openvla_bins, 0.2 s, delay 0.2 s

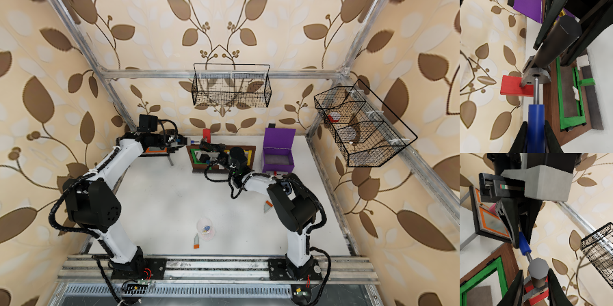R -119 -32 736, -82 -50 26, 41 -85 -34, 24. L -193 -51 770, 75 1 66, -2 100 2, 14. Camera 801, 0 -63 -78

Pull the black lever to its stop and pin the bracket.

128 128 128 128 128 128 61 131 128 128 128 128 128 0
